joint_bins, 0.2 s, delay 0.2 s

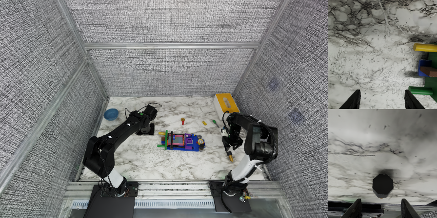R joints -11 103 65 -72 7 -18, 219 -369 55, -36 -5 -93, 14 -99 0, 50. L joints -29 92 72 -58 -8 -28, 300 164 133, 25 1 -97, 0 -100 -1, 54. Camera -138 52 897, 64 0 -77, 0 -100 -1

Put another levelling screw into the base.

127 128 122 134 128 127 135 128 128 128 128 128 128 147
